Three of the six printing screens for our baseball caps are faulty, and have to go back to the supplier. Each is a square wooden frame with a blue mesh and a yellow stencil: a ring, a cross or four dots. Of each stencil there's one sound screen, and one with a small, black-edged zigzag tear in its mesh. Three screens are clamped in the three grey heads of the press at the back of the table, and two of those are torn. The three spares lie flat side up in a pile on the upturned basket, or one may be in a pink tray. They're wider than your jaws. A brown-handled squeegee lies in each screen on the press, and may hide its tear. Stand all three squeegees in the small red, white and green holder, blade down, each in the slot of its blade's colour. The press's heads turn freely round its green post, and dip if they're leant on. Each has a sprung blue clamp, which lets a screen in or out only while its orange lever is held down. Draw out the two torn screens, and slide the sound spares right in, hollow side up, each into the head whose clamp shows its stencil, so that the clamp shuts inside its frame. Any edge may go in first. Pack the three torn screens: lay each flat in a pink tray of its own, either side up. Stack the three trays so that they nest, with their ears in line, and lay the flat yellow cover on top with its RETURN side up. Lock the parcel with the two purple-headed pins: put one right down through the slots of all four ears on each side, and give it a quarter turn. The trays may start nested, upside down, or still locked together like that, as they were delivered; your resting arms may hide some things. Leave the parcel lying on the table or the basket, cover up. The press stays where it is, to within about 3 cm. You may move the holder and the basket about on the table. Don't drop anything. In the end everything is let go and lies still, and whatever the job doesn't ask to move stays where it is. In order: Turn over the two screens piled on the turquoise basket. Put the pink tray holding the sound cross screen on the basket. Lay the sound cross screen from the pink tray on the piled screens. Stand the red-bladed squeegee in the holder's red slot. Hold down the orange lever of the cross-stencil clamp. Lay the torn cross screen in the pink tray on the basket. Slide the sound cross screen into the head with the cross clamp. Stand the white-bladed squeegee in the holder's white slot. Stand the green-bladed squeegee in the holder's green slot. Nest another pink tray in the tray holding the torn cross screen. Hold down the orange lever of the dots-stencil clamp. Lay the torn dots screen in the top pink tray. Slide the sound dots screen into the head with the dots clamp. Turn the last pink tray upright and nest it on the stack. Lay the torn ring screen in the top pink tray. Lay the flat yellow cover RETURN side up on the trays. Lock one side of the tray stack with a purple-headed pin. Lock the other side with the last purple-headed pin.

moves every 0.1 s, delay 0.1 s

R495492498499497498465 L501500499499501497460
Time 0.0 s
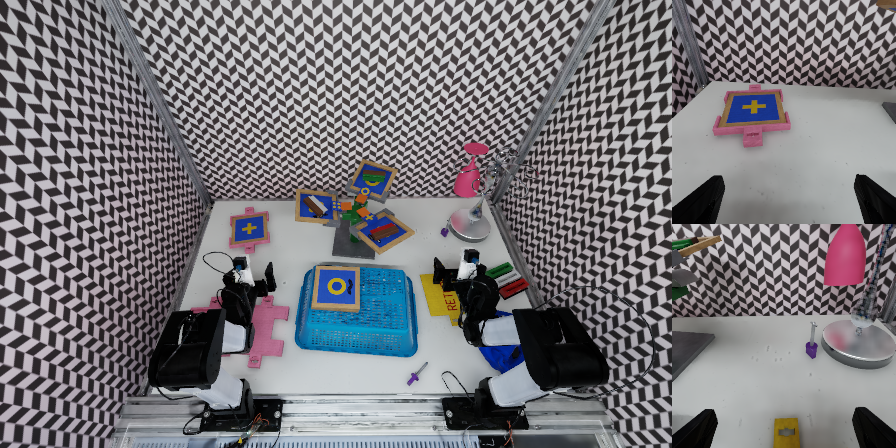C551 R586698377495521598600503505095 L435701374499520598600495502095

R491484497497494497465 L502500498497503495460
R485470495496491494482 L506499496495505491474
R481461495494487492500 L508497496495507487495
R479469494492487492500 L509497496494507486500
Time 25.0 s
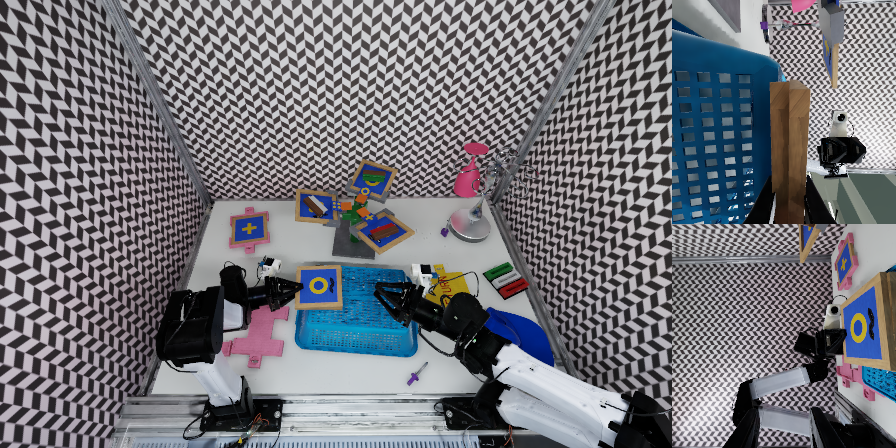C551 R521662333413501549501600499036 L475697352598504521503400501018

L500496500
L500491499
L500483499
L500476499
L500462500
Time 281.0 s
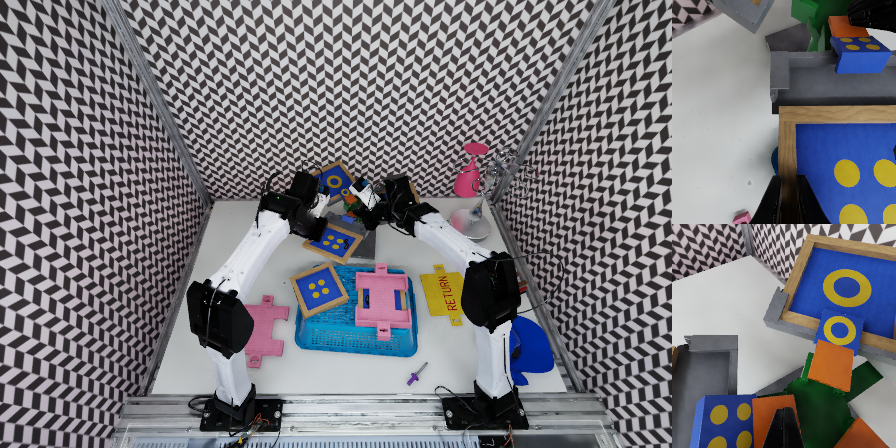C551 R512679408433555549559498581000 L484674384521589541589499455012

R497507495497498500500 L495495498
R497507495497498499500 L497495501
R497507495497498499500 L497497503
R498507495497498500500 L497498503
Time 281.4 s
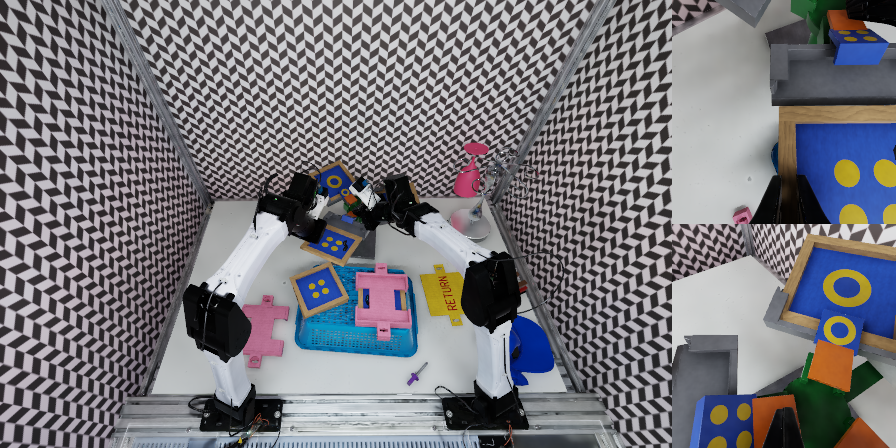C551 R512679408433555549559498581000 L483673383521589541589499455012

R497507495497498500500 L497498503
R497507495497498499500 L497498503
R497507495497498499500 L498498503
R497507495497498500500 L499497502
R497507495497498499500 L500498501
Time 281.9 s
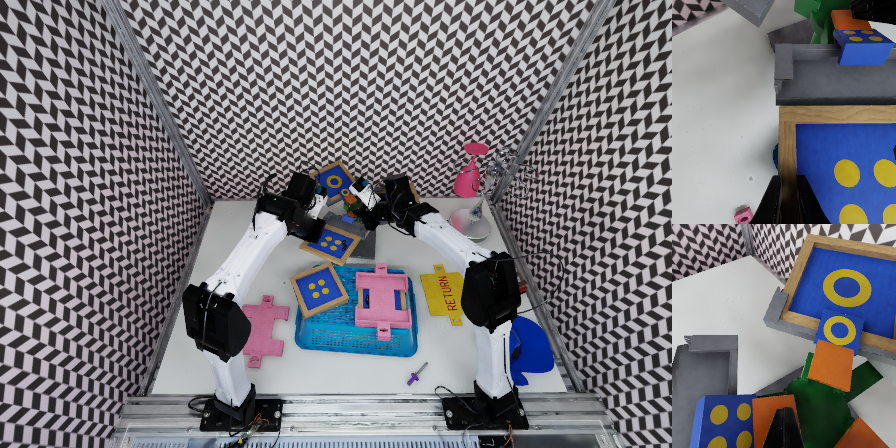C551 R512679408433555549559498581000 L482673383521588541589500455012

R497507495497498499500 L501498501
R498507495497498500500 L501498501
R497507495497498499500
R497507495497498499500
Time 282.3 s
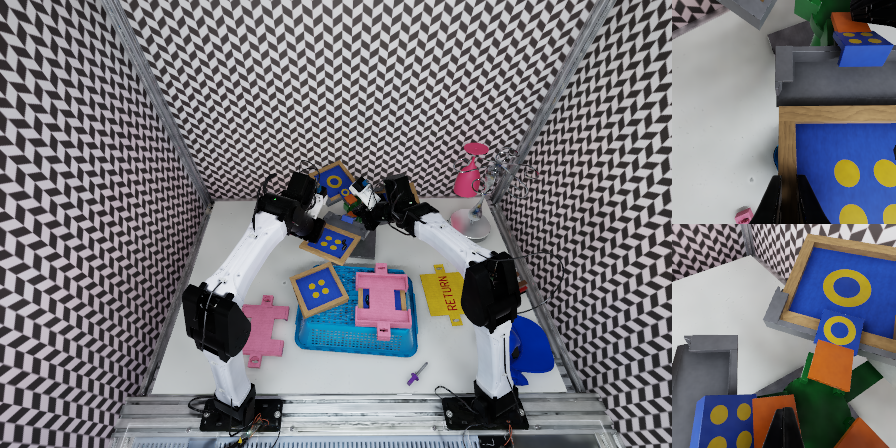C551 R512679408433555549559498581000 L483673383521588542589500455012

R497507495497498500500 L504495492500499501490
R497507495497498500500 L508491483500498501490
R497507495497498499500 L516489472500494502490
R497507495497498499500 L522491462499491503490
R497507495497498500500 L522497462497489504490
R497507495497498500500 L519504463498486504490
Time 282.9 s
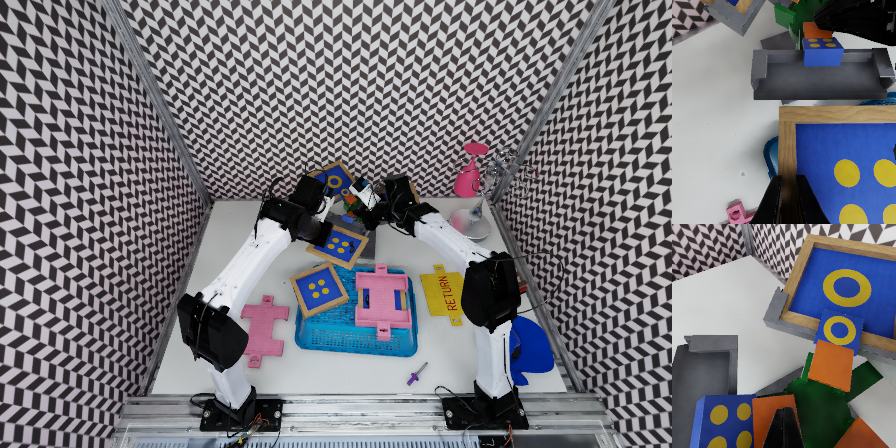C551 R512679408433555549559498581000 L491667375521587546590502456012

R497507495497498499500 L516508465499484505490
R497507495497498499500 L514508465500483505490
R497507495497498500500 L517507465503483503490
R497507495497498500500 L516509466505482502490
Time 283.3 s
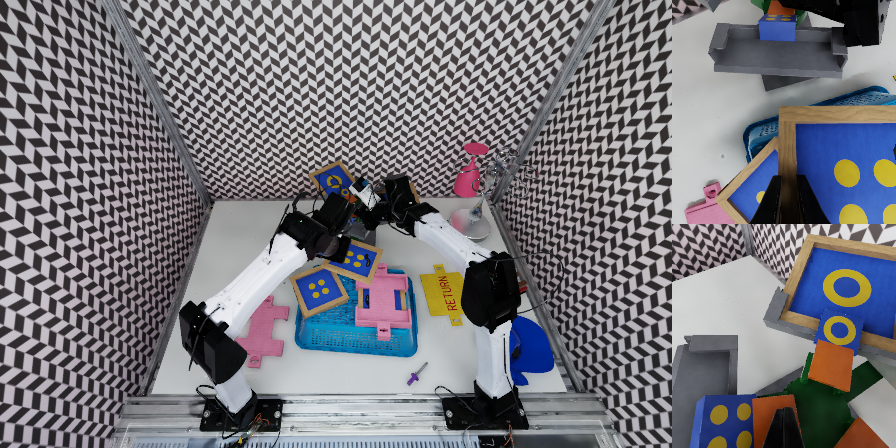C551 R512679408433555549559498581000 L499668363514587548594504465012

R497508495497498499500 L514511467506482502490
R497507495497498499500 L516512471509483500490
R497507495497498500500 L517513474511483498490
R498507495497498499500 L517514475512484497490
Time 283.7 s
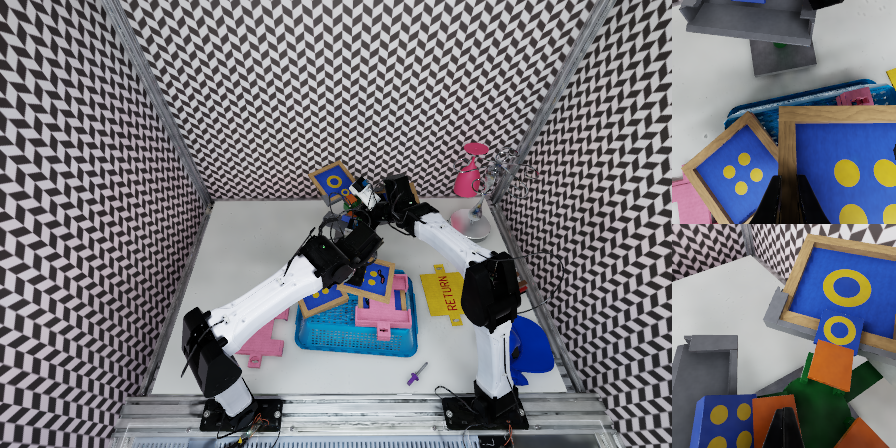C551 R512679408433555549559498581000 L505671352509585552596507473012

R497507495497498500500 L516512479513485496490
R497507495497498500500 L513511485512486495490
R497507495497498499500 L509509489511487495490
R497508495497498499500 L506507492510489496490
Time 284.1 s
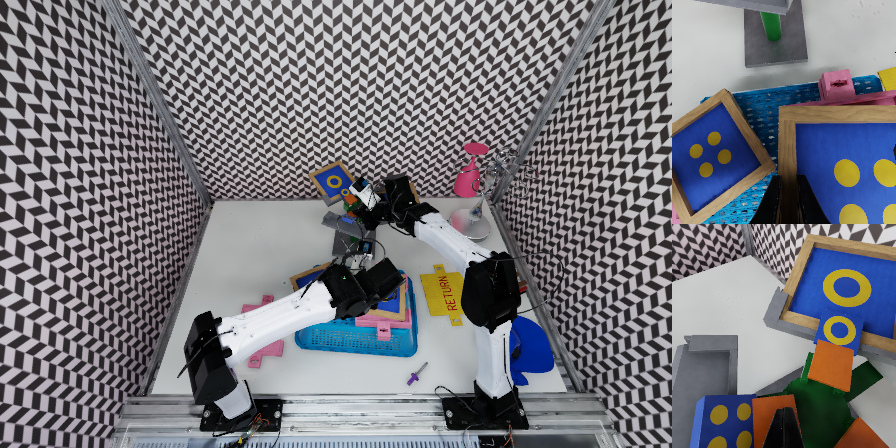C551 R512679408433555549559498581000 L512677343506579561598505483012

R498507495497498500500 L505505494509491497490
R497507495497498500500 L503504496508492498490
R497507495497498499500 L500505498507494499490
R497507495497498499500 L499507499506494500490
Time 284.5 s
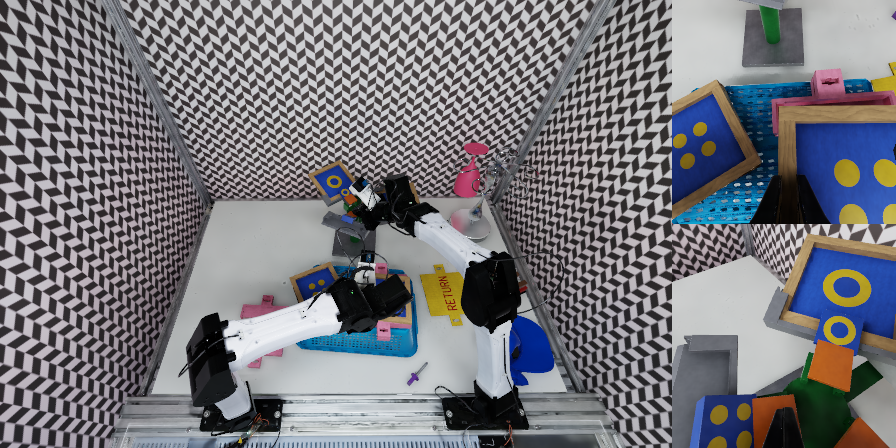C551 R512679408433555549559499581000 L515678340507575565599501488012

R497507495497498500500 L498509499505495501490
R498507495497498500500 L498508499505496500490
R497507495497498500500 L498510499505496501490
R497507495497498499500 L498508499504497501490
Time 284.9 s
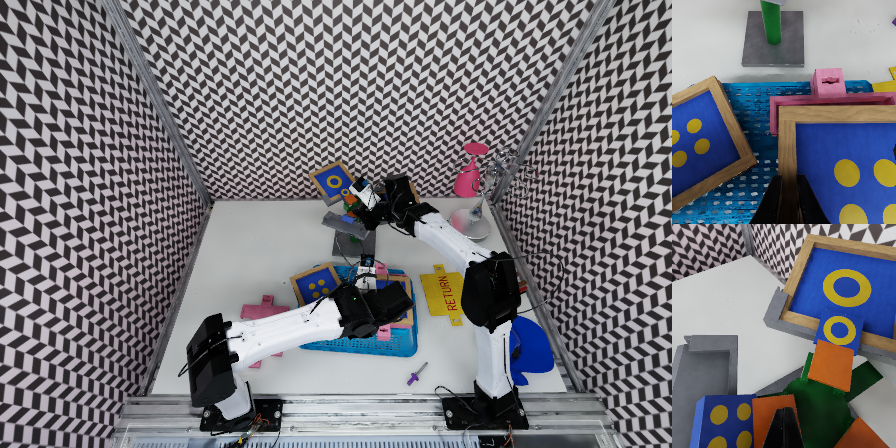C551 R512679408433555549559499581000 L515681340506574567600501490012

R497507495497498499500 L498503500504497501490
R497507495497498500500 L498501501504497501490
R497507495497498500500 L497501500503498502490
R497507495497498499500 L496502500503498503490
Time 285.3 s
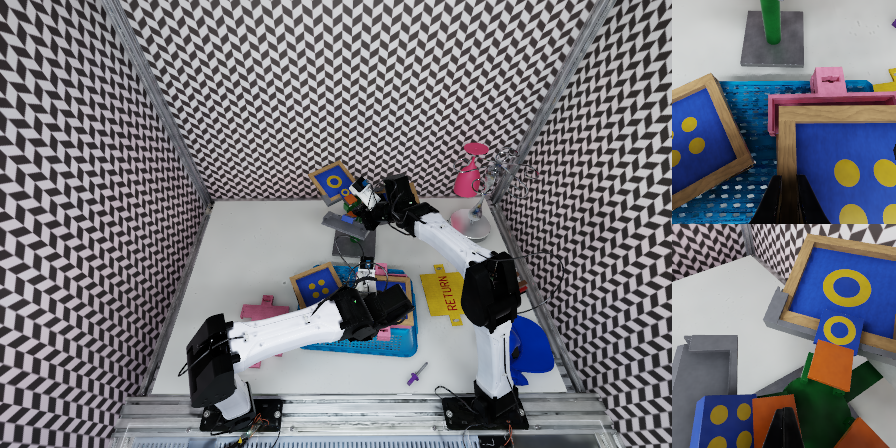C551 R512679408433555549559499581000 L516682340507573568600499491012

R497507495497498499500 L496502499503498503490
R497507495497498500500 L496502499502498503490
R497507495497498499500 L496502500
R497507495497498499500 L497503500
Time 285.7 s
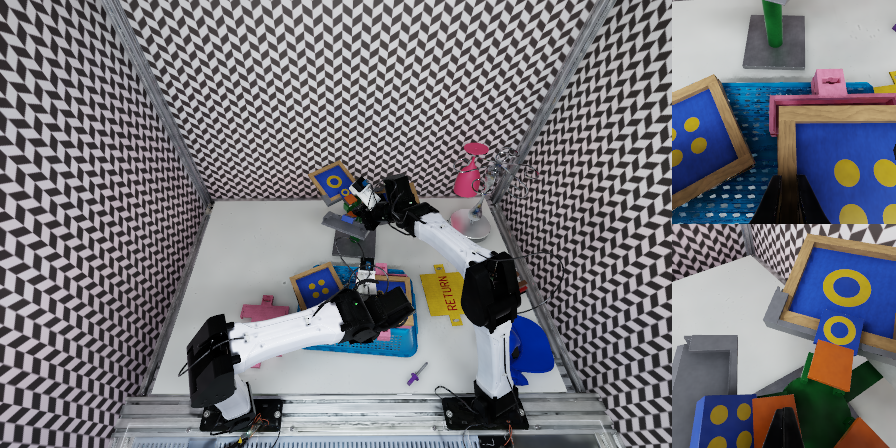C551 R512679408433555549559499581000 L515681340505571570600500492012

R497507495497498500500 L497503500
R497507495497498500500 L498504500
R497507495497498499500 L499504499
R497507495497498499500 L500503500
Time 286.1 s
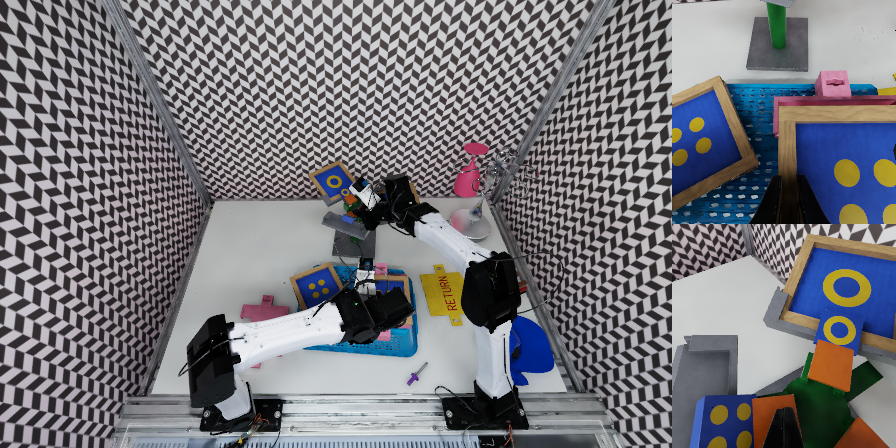C551 R512679408433555549559499581000 L514681340504571570600501493012

R497507495497498500500 L500503500
R498507495497498499500 L501503500
R497507495497498499500 L501503500
R497507495497498499500 L501502500
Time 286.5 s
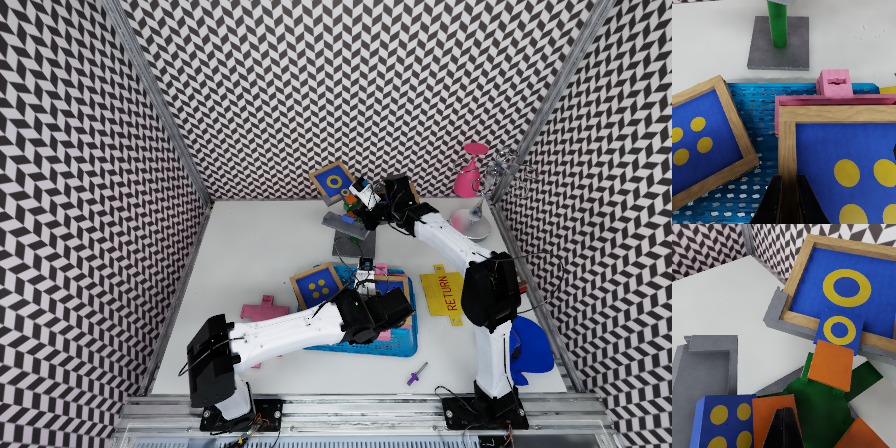C551 R512679408433555549559499581000 L514682340504571570600502493012

R497507495497498500500
R497507495497498500500
R497507495497498499500
R497507495497498499500
R497507495497498500500 L500503505
R497507495497498500500 L500506510499500499490
R497507495497498499500 L500508512
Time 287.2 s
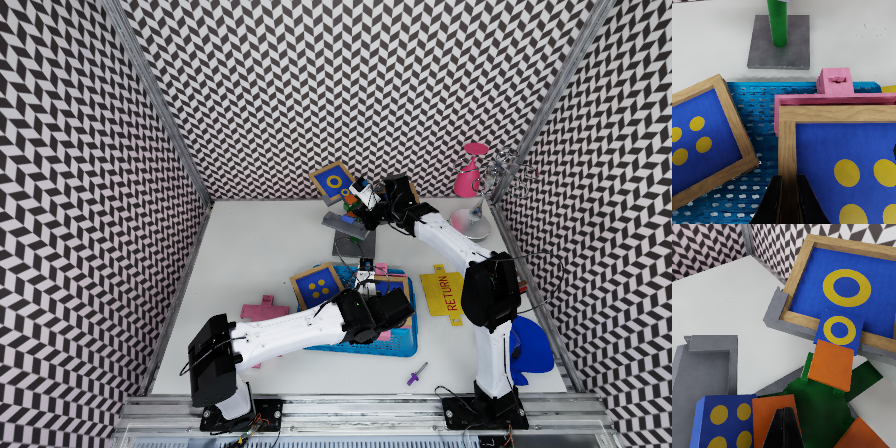C551 R512679408433555549559499581000 L514682340503571570600502493012

R497507495497498499500 L501508513499500498490
R497507495497498500500 L503507509
R497507495497498500500 L505507506499501497490
R497507495497498499500 L504508505499501497490
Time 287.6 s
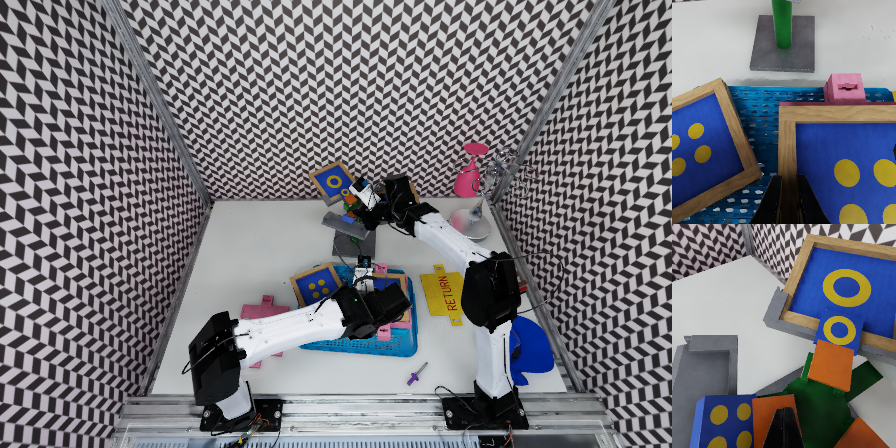C551 R512679408433555549559499581000 L514684343502571570600502495012

R497507495497498499500 L503510505
R497507495497498500500 L503510506
R497507495497498500500 L504507504
R497507495497498500500 L505503503
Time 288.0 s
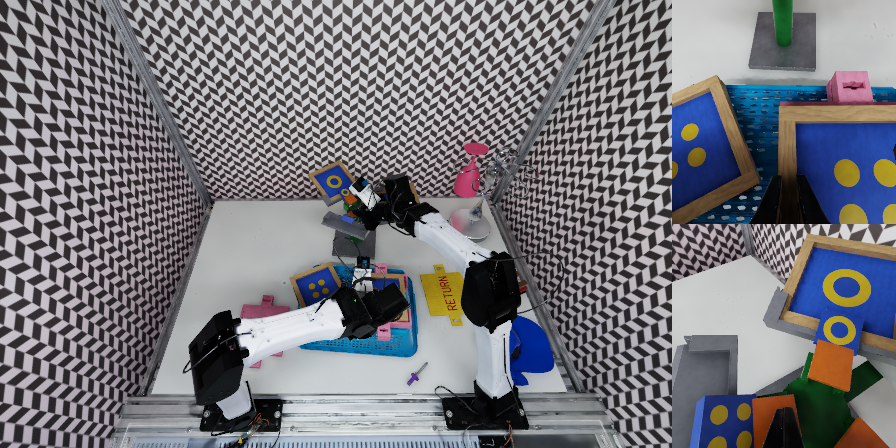C551 R512679408433555549559499581000 L513687344502571570600502495012

R497507495497498499500 L505501502
R497507495497498499500 L504501502
R497507495497498500500 L504501502
R497507495497498500500 L504501502
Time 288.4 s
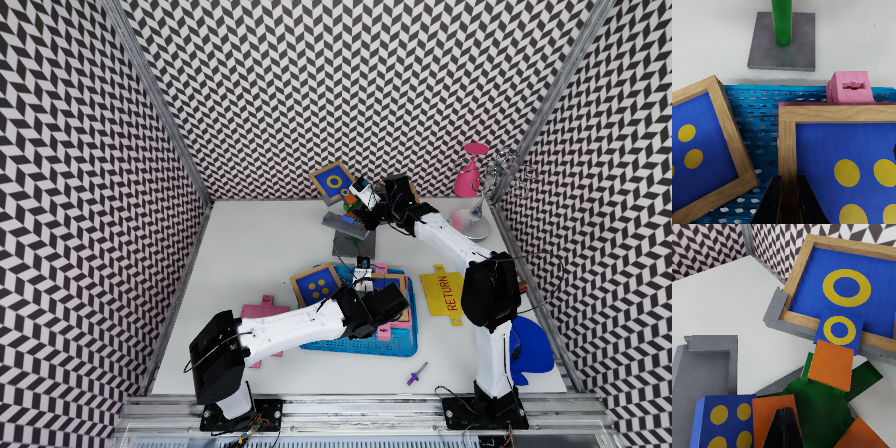C551 R512679408433555549559499581000 L514687344503571570600501495012

R498507495497498499500 L503501502
R497507495497498499500 L502501501
R497507495497498500500
R497507495497498500500
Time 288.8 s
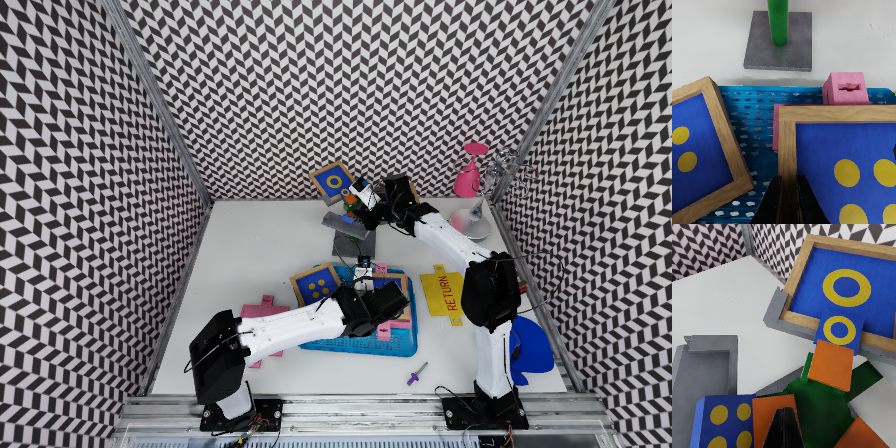C551 R512679408433555549559499581000 L514687345504572569600500494012

R497507495497498499500
R497507495497498499500
R497507495497498500500
R497507495497498500500
R497507495497498499500
R497507495497498499500 L499501500
R497507495497498499500 L499503500
R497507495497498500500 L499504500
R497507495497498500500 L500503500
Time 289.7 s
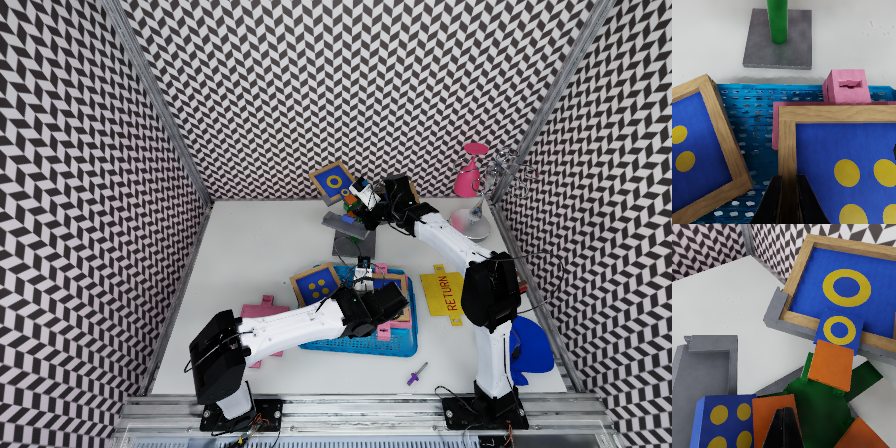C551 R512679408433555549559499581000 L514688344504572569600500494012

R497507495497498499500 L500502501
R498507495497498499500 L500503500500501500490
R497507495497498500500 L500506500
R497507495497498500500 L499507500
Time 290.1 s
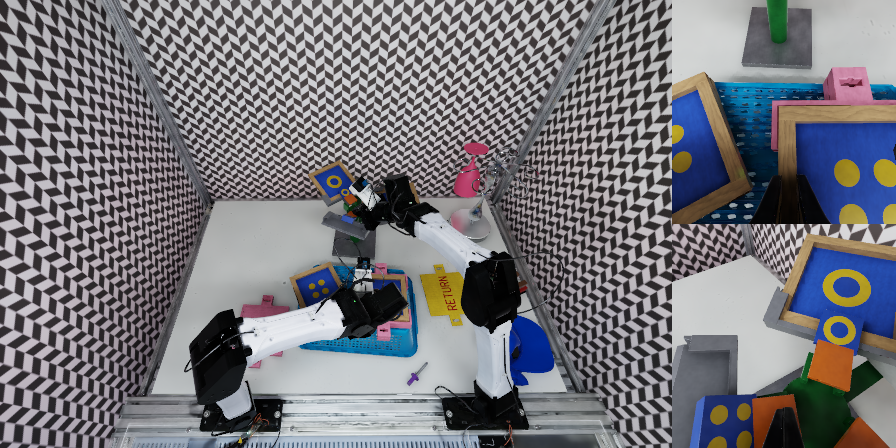C551 R512679408433555549559499581000 L514690345505572569600500493012

R497507495497498499500 L500505500
R497507495497498499500 L500504500
R497507495497498500500 L500505500
R497507495497498500500 L500504500
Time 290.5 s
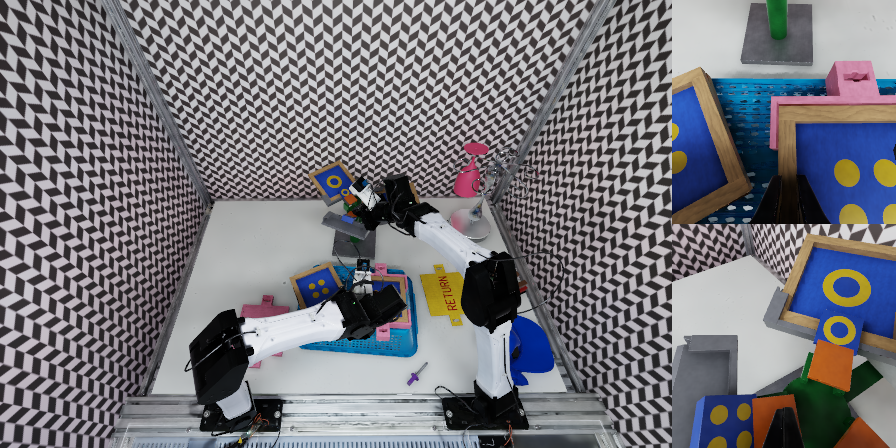C551 R512679408433555549559499581000 L514692344505572569600500493012

R497507495497498499500 L500502500
R497507495497498499500 L499502499
R497507495497498500500 L499502499
R497507495497498500500 L499502499
R498507495497498500500 L499502499
R497507495497498499500 L499502499
R497507495497498499500 L499502499
R497507495497498500500 L499502499499500501514
R497507495497498499500 L499501499499500501512
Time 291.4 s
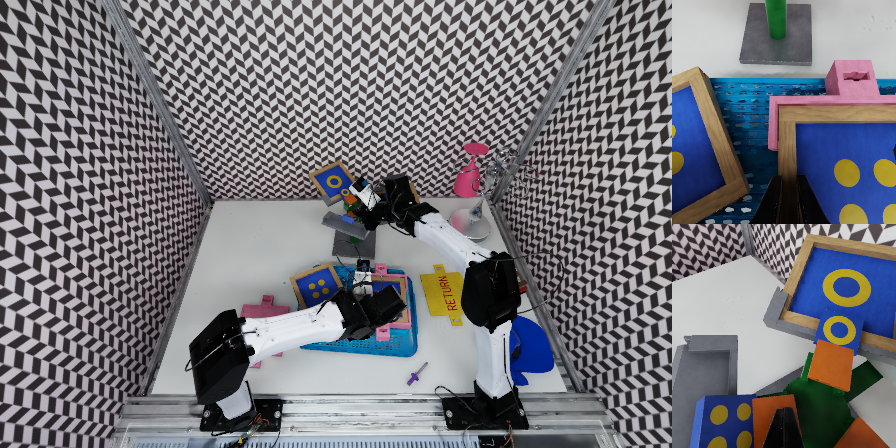C551 R512679408433555549559499581000 L514692345505572569600500493013

R497507495497498499500 L499502499499500501510
R497507495497498500500 L499502499
R497507495497498500500
R497507495497498500500
R497507495497498499500 L499495499
R497507495497498499500 L499488499
R497507495497498500500 L499478499
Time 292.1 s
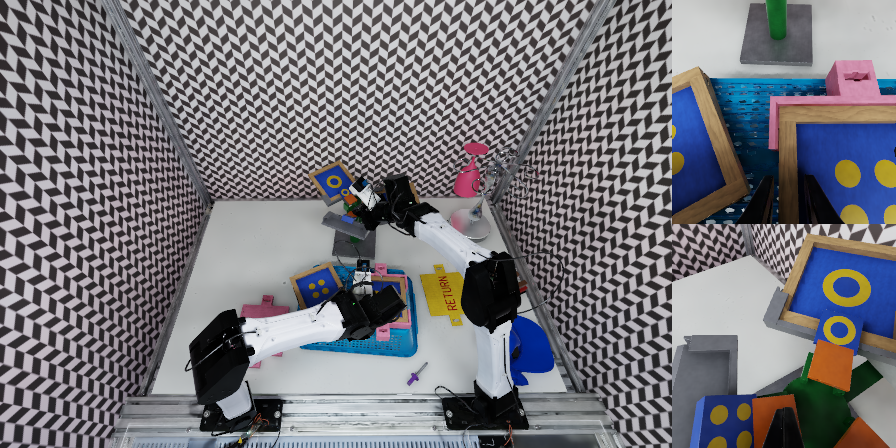C551 R512679408433555549559499581000 L514692344505572569600500493024

R497507495497498500500 L500469500
R497507495497498499500 L502466501
R497507495497498499500 L501469501
R497507495497498500500 L499476501
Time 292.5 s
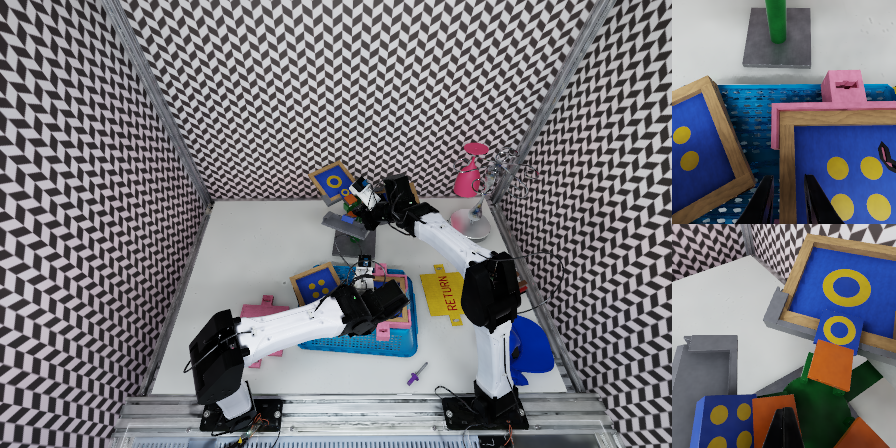C551 R512679408433555549559499581000 L514685344504573568600501492024

R498507495497498500500 L498478501501501499500
R498507495497498499500 L495478504502505498500
R497507495497498499500 L492476507502508498500
R497507495497498500500 L486472512503515497500
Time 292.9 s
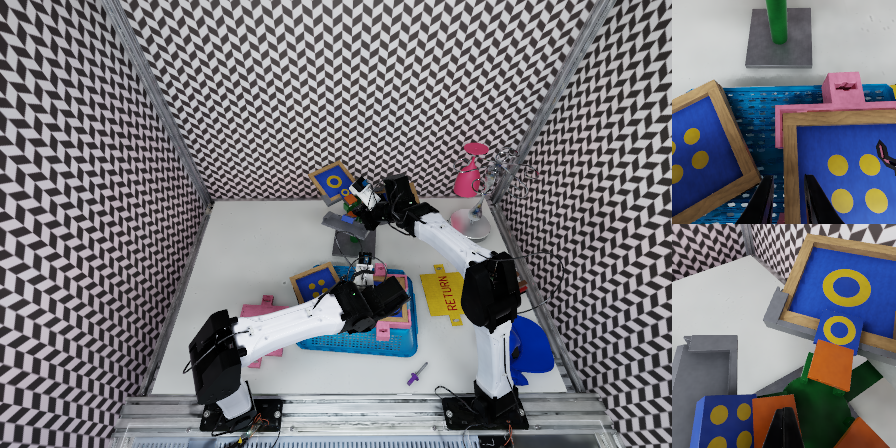C551 R512679408433555549559499581000 L512684345504575566599504490024

R497507495497498500500 L483470515503521496500
R498507495497498499500 L482471516504526496500
R497507495497498499500 L487472517504530495500
R497507495497498500500 L491475516505532495506
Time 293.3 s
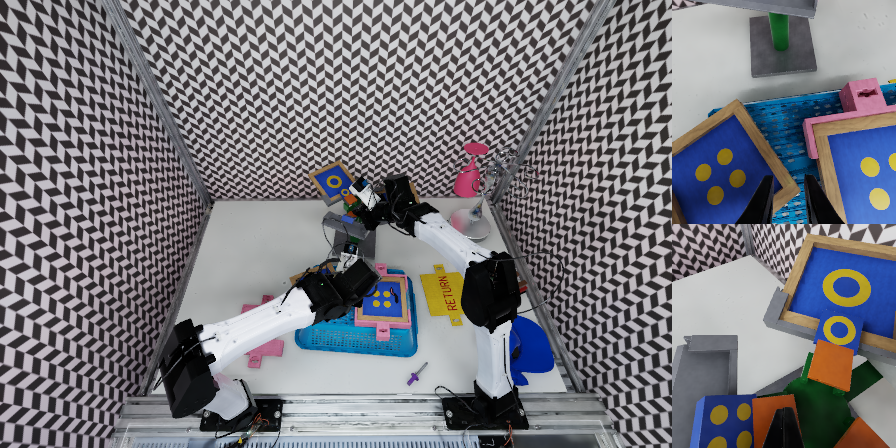C551 R512679408433555549559499581000 L502680350516576563596503473024

R497507495497498500500 L493477515505534495506
R497507495497498499500 L493480514505535495500
R497507495497498499500 L494481513506535495500
R497507495497498500500 L494484512507536495500
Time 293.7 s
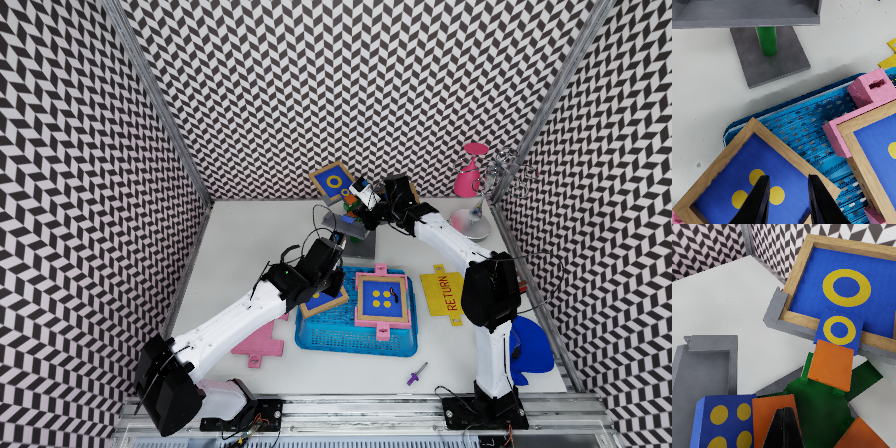C551 R512679408433555549559499581000 L494679356532577555586500450029

R497507495497498500500 L494486511507536494500
R497507495497498500500 L493488511508537494500
R497507495497498499500 L494491511508537494500
R497507495497498499500 L502492506507529495500
